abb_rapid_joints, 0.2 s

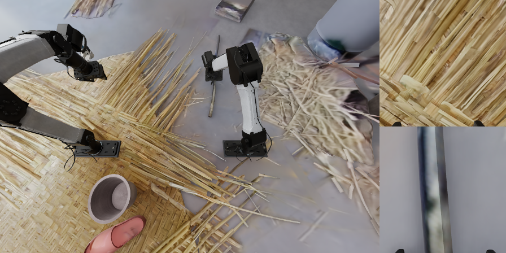R joints 19 141 90 -16 27 18, 509 -268 23, 48 -31 -82, -15 -95 27, 64. L joints -2 90 70 -57 -3 -14, 328 363 222, 24 6 -97, 20 -98 -1, 59. Camera -128 -91 746, 36 0 -93, 0 -100 0
T_ROB_R: MoveAbsJ [19.3,141.0,89.8,-15.8,27.0,18.2], vmax, fine, tool0;
T_ROB_R: g_MoveTo 64.2;
T_ROB_L: MoveAbsJ [-1.8,89.9,70.0,-56.8,-3.5,-13.6], vmax, fine, tool0;
T_ROB_L: g_MoveTo 59.4;

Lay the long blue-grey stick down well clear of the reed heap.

T_ROB_R: MoveAbsJ [21.0,135.2,87.2,-18.8,26.4,19.3], vmax, fine, tool0;
T_ROB_R: g_MoveTo 65.0;
T_ROB_L: g_MoveTo 59.7;
